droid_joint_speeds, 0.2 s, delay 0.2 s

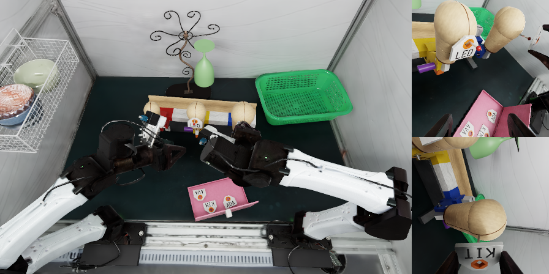R joints 72 75 74 -60 62 -19, 225 -92 308, 91 -7 -41, 39 -23 89, 45. L joints -40 43 42 -25 14 -23, 194 94 266, 51 -75 -42, -60 -66 45, 61. Camera -153 -1 861, 54 1 -84, 2 -100 0

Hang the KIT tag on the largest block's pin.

[-0.01, 0.03, 0.01, 0.00, 0.00, 0.01, 0.57, 0.00, 0.00, 0.00, 0.00, 0.00, 0.00, 0.33]
